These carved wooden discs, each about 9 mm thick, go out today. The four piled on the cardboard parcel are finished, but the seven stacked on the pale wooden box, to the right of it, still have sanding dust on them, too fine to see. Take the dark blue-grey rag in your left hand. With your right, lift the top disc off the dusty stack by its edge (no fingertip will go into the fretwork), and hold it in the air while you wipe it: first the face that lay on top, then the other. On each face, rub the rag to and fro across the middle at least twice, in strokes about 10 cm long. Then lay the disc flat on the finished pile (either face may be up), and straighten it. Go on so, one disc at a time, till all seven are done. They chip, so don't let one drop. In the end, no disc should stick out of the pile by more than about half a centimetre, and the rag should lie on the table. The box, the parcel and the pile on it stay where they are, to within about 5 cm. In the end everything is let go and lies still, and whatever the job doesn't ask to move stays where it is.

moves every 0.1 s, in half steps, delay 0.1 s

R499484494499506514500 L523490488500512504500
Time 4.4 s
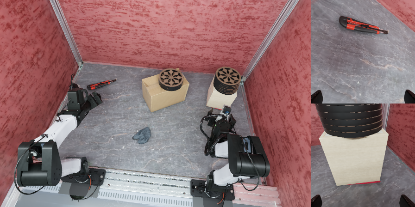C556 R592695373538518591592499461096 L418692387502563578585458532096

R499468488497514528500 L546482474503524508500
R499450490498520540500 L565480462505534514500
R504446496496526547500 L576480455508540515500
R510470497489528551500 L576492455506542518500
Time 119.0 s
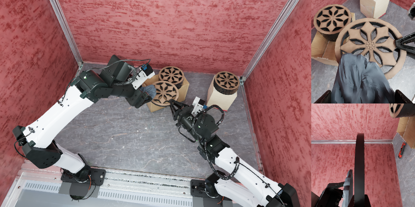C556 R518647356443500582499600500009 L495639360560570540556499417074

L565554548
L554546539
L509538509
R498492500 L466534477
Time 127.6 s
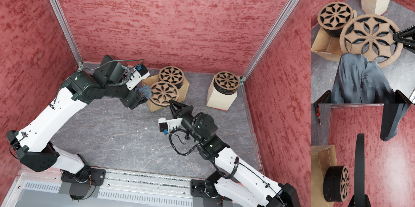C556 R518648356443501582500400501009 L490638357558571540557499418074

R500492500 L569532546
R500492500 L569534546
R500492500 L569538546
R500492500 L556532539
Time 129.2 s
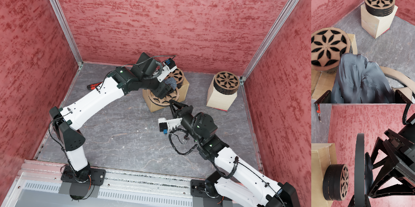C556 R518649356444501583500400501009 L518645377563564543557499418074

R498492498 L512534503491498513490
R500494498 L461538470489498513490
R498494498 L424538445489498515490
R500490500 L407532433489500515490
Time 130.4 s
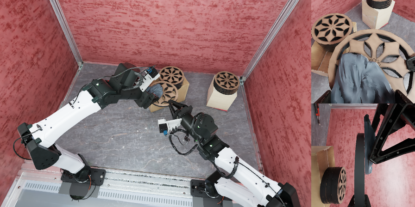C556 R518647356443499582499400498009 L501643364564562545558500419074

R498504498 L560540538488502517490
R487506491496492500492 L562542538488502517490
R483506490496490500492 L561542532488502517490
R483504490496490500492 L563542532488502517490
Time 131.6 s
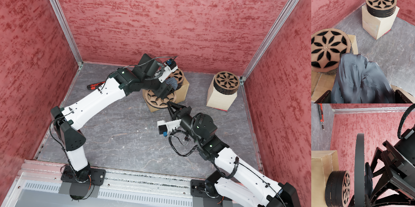C556 R516649354439502579500400502009 L514645373563564545558500418074

R517490512504510500492 L409534434489502513490
R515492513504510500492 L408534437487502515490
R513494509502508502492 L408532437487502515490
R507496505 L418508442488502517490
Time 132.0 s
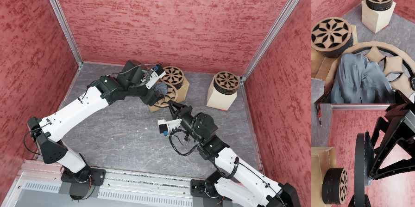C556 R517648356442500581499400499009 L502644365564562545558499419074

L426486445488504517490
R500504500 L435468450488504517490
R504516524494504499492 L431458448487502515490
R509530547490506497492 L426452445489502513490
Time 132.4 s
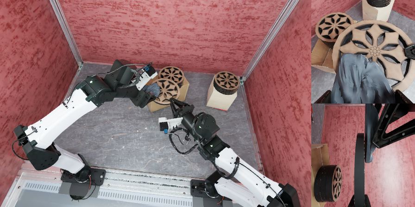C556 R519643356444494583502400494009 L495637360562565544558500419074

R512544567487510495492 L422450441489502511490
R501556550483504492492 L437464450491504509490
R497570551481502490492 L458478460495504507490
R500578560479502490492 L473492470496506504490
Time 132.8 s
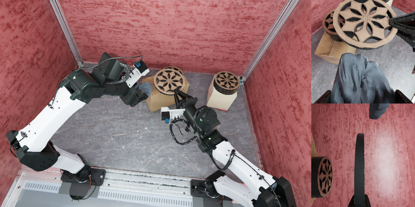C556 R523640365452489587505401490009 L487631355559568543559500419074

R500584566479504490492 L484496477496504502490
R501592570477504490492 L488492481
R499592570477504490492 L489490485
R500584564479502490492 L489488487
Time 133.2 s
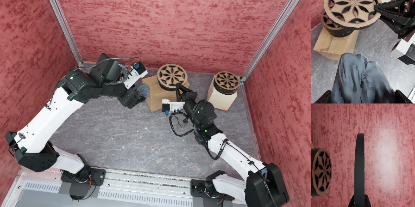C556 R527643377460489591504401490009 L486633354558570541558499419074

R502592566479504492492 L493486491
R502598560479504492492 L495488494
R498602558477504492492 L498494500
R496594541477502492492
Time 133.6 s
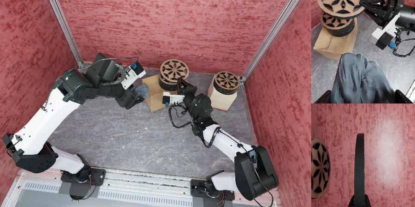C556 R529648388466489593503401490009 L485631352560569541557499418074

R495592527477500492492
R494592519477498492492
R492600519477496492492
R492606517475496490492
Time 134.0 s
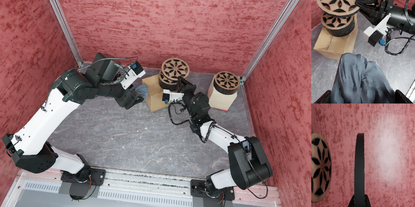C556 R531650392468487594504401488009 L484631352559569541557499418074

R489604513473494491492
R489604509473494491492
R489604509473494491492
R487610509471494491492
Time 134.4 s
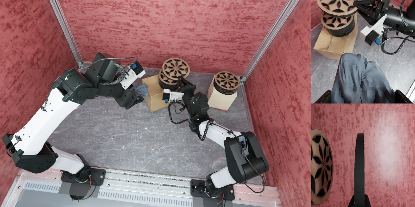C556 R531651394469486594504401486009 L484631352559569541557499418074

R487612509471494489492
R486606505469492489492
R488602501469492489492
R488598499471492489492
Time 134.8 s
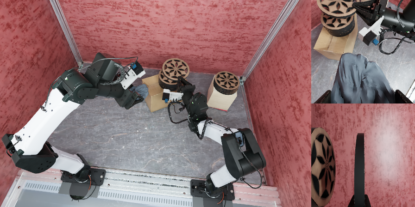C556 R532653395470486594504401487009 L484631353559569541557499418074

R484596498471492491492
R484598498469492489492
R482602498469492489492
R484598498469492489492
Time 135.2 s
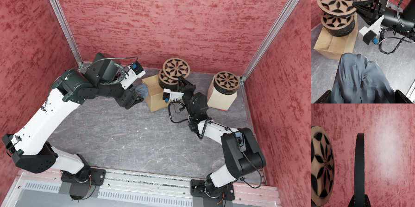C556 R532654395470486594504401487009 L484631353559569541557499418074

R485586495471492491492
R492562497477494492492
R494536497485496495492
R498520498492498497492
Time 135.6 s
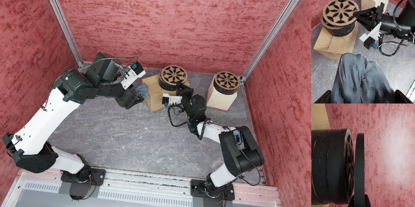C556 R531664395467497594500400497009 L484631353559570540557499418074

R500512500
R502504500
hold
hold
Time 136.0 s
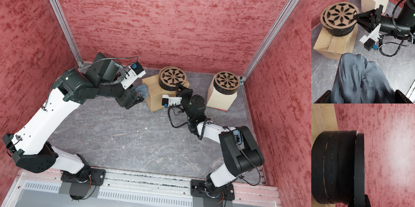C556 R530666395466500594499400500009 L484631353559570540557499418074

R500496500
R500496500
R500496500
R502496500
R502496500
R500496500
R500494500
R500494500
R500494500
R500494500
R500496500
R500498500
R500498500502500502540
R500498500502500502540
R500500500502500500531
R500506500
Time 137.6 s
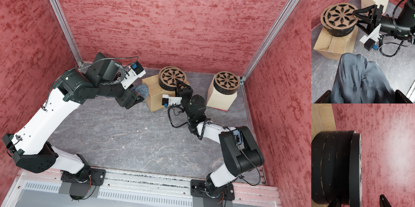C556 R530665395466498594500400498049 L485631353559569541557499418074

R505512487496502498500
R507516473494502499500
R512514459492502497500
R518502452492504497500
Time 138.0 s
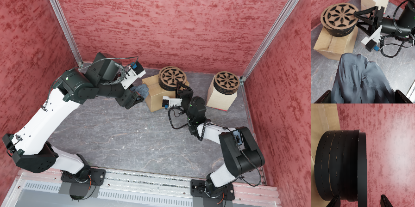C556 R531667392466501594499400501050 L485631353559569541557499418074

R518496452488506497500
R516504456483506496500
R513516467481506494500
R507524489483506494460
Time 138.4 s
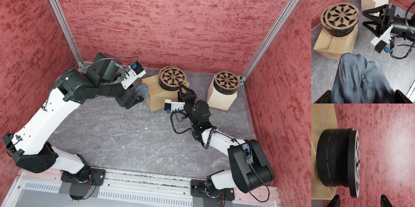C556 R533662385467501595500400500050 L485631353559569541557499418074

R501528506483506496460
R498526516485504495476
R498518516490504497500
R496510520492504499500
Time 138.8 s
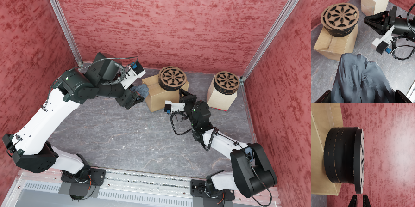C556 R533665385468506595498400505007 L485631353559569541557499418074

R496502520496502498500
R494500525
R494500523
R496500518
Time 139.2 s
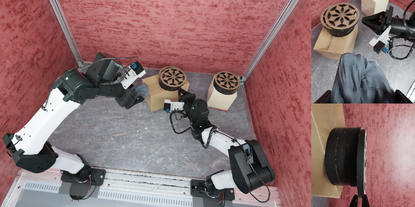C556 R533666387469507595498400506007 L485631353559569541557499418074

R499498512
R499496510
R499496508
R497496508
R499496508
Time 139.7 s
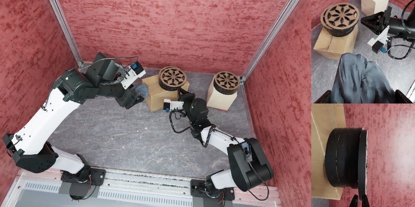C556 R532666388469507595498400506007 L485631353559569541557499418074

R499498508
R500504504
R500506502
R502506500
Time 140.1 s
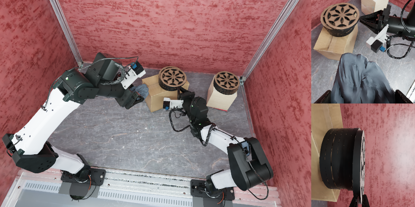C556 R532665389469507595498400507007 L485631353559569541557499418074

hold
hold
hold
hold
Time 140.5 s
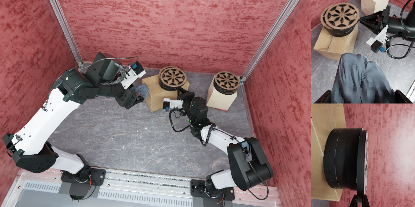C556 R532666389469508595497400508007 L485631353559569541557499418074

hold
R497498508
R496498517
R492498523
R492500523
R492498523
R492498523
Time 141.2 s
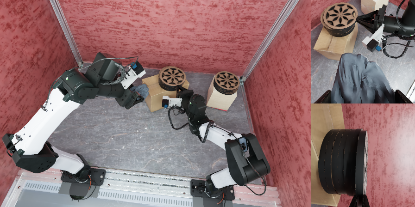C556 R531666392469508595497400508007 L485631353559569541557499418074

R492498523
R492498523
R495498515
R497498506
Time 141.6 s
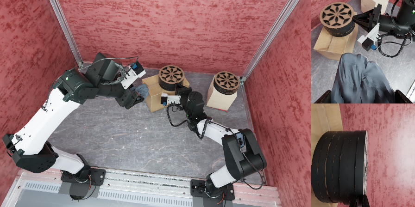C556 R529666396469508595497400508007 L485631353559569541557499418074

R503504490
R506510477
R511504465
R514498452
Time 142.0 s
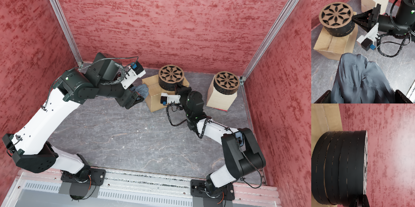C556 R530666395469508595497400508007 L485631353559569541557499418074

R538488458490506501540
R561480468480514500540
R580490480470518499540
R590504493464520499540
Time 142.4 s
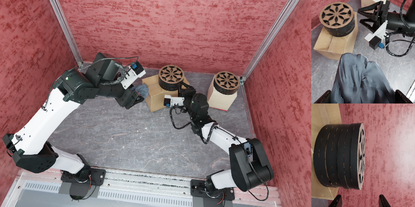C556 R537662390473512596498401512054 L485631353559569541557499418074

R588516500460520500540
R584528498456516500522
R580530496456514500507
R578526495458514502500
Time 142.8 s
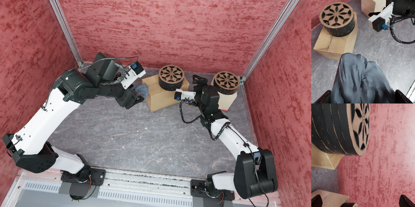C556 R553661393487529595499404529095 L485631353559569541557499418074

R576526495460512502500
R574532497458512502500
R574540499456512502500
R572546499454512502500
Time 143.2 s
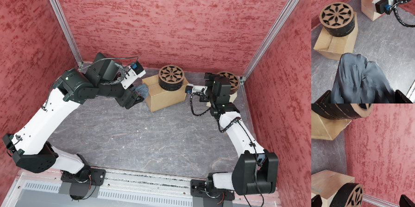C556 R567660395497542591503410543095 L485631353559569541557499418074

R570546497454512504500
R570544495456512502500
R572544495456510502500
R572544493456510502500
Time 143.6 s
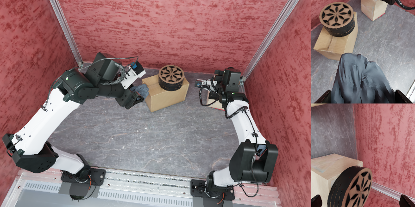C556 R581662397506557582510418557095 L485631353559569541557499418074

R572546493454510502500
R566548492456510504500
R541544486464506503500
R534550481466506503500
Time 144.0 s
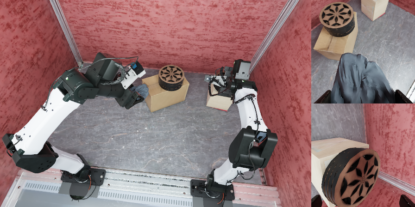C556 R593664400512569571516428568095 L485631353559569541557499418074

R530550481468504503500
R537544486470506501500
R531540487474504500500
R516542482482502500500
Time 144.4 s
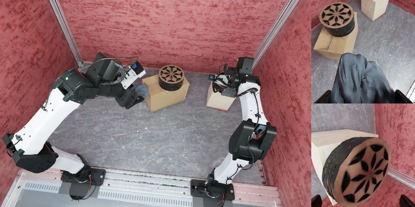C556 R599668401515576563519435574095 L485631353559569541557499418074

R504542482488498499500
R500544484492498501500
R499544486496498500500
R499534490
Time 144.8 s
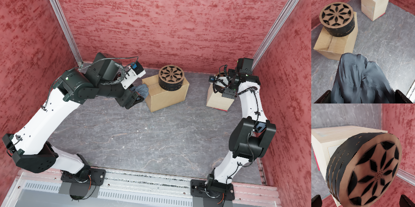C556 R599673400515579560520438576095 L485631353559569541557499418074

R501526492504498498500
R501518494506498497500
R501510492
R501498492
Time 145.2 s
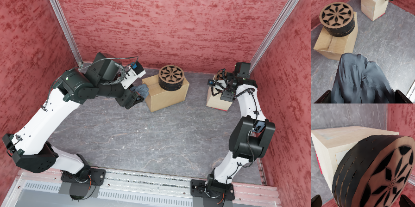C556 R599678400515579560520438576095 L485631353559569541557499418074

R499492492
R499494488
R499496486
R499498486
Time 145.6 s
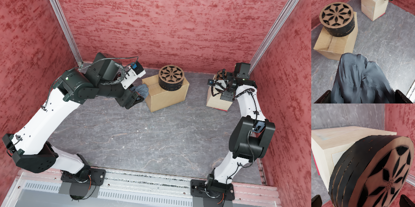C556 R599677400515577562519436575095 L485631353559569541557499418074

R499498488
R499500492
R500504496
R500504498
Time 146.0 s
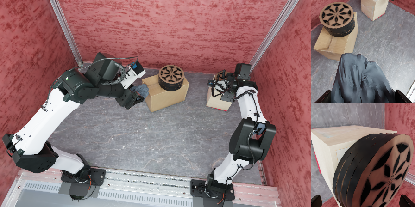C556 R599677399515577562518436575095 L485631353559569541557499418074

hold
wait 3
R495526494494500503500
R493550487490500503500
R492556481486500503500
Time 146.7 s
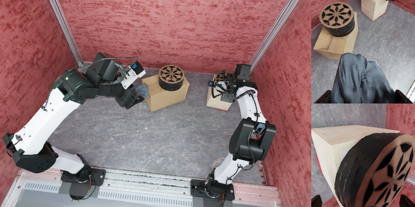C556 R599680398515578560519438576095 L485631353559569541557499418074

R492548479486500505500
R489528467490500503500
R483528445490500503500
R479528428488500503500
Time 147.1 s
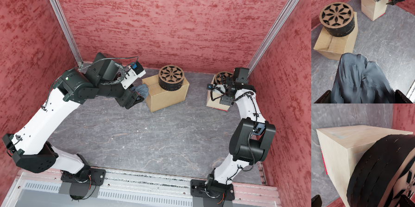C556 R598682395515578560518438576096 L485631353559569541557499418074

R479528424486500505500
R486506455494500503500
R492486483500500502500
R498476498510500499500
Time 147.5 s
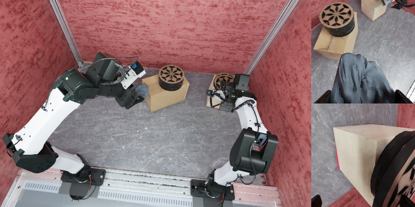C556 R596681387515578560518438576096 L485631353559569541557499418074

R498470502518500496500
R498464504525500494500
R499462508529500493500
R502460516539500490500
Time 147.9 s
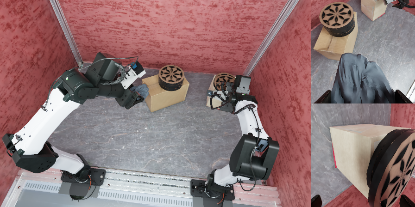C556 R596678386517572567517431570096 L485631353559569541557499418074

R502456520549500489500
R504456522555500487493
R505450528561500486493
R505450532565500484488
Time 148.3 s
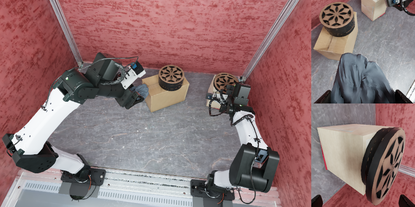C556 R596677385520557580513418556090 L485631353559569541557499418074

R505450534569500483492
R505452532571500483488
R505446532573500483492
R505444530575500483488
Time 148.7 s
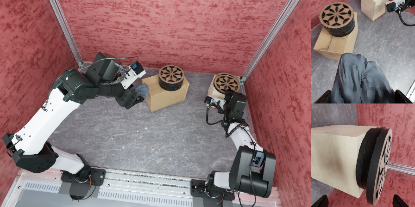C556 R596678386523534591508406533075 L485631353559569541557499418074

R505450530575500483492
R504456526559500486483
R504452524545500490487
R502446520535500493493
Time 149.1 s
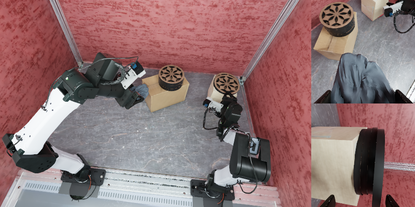C556 R597679389524513596503401512056 L485631353559569541557499418074

R502462518525500494500
R502486516516500496500
R502500516510500499500
R501498512508500499500
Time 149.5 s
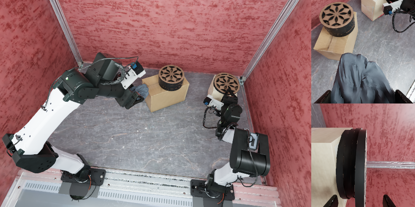C556 R597677391524505597501400505056 L485631353559569541557499418074

R501492510508500499500
R499490508508500499500
R499492508506500499500
R499494508506500499500
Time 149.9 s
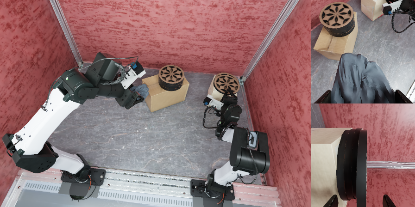C556 R597677391524503597500400503056 L485631353559569541557499418074

R499496508
R501494508
R501492506
R500490504
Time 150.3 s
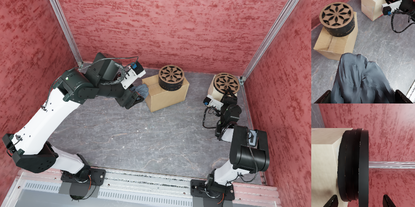C556 R597677391524503597500400503056 L485631353559569541557499418074

R500490504
R500494504
R500496504
hold
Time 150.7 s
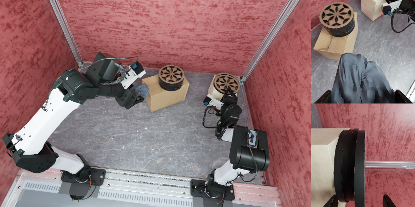C556 R597676392524501597500400501056 L485631353559569541557499418074

hold
hold
hold
R500500500500500500460
R500500500500500500460
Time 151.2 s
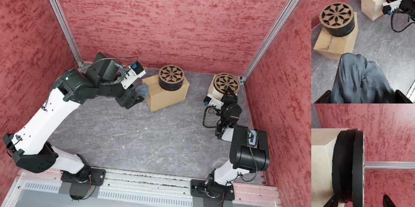C556 R598676392524501597500400501037 L485631353559569541557499418074

R500500500500500500464
R500500500500500500484
R500502500498500500492
R500502500500500500492
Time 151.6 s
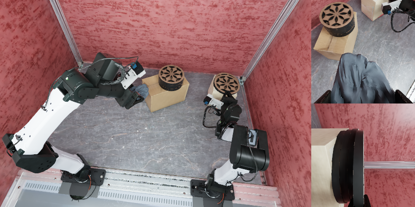C556 R597676392524501597500400501009 L485631353559569541557499418074

R500502500500500500492
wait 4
R483478490 L500492498
R464456481 L500484498
R456444476 L500480498
R447442469500494500492 L498484498
R446458465498490502492 L496494496
R442476461494484503492 L495500494
